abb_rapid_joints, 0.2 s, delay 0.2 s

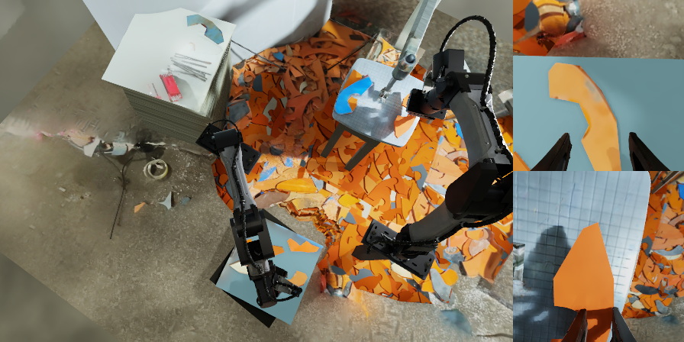R joints 28 103 91 -64 3 12, 348 -134 569, 24 7 -97, 28 -96 0, 24. L joints -133 173 96 7 -24 -47, -276 -85 134, 8 -51 -85, -99 -14 -1, 55. Camera -266 35 1420, 24 15 -96, 53 -85 0
T_ROB_R: MoveAbsJ [28.4,102.9,90.9,-64.0,3.1,11.5], vmax, fine, tool0;
T_ROB_R: g_MoveTo 24.2;
T_ROB_L: MoveAbsJ [-133.1,172.7,96.4,6.8,-24.4,-46.9], vmax, fine, tool0;
T_ROB_L: g_MoveTo 55.3;

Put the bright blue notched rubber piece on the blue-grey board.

T_ROB_R: MoveAbsJ [34.0,85.7,73.6,-60.1,3.4,10.5], vmax, fine, tool0;
T_ROB_R: g_MoveTo 0.0;
T_ROB_L: MoveAbsJ [-133.6,159.4,78.6,8.4,-26.4,-56.3], vmax, fine, tool0;
T_ROB_L: g_MoveTo 55.5;
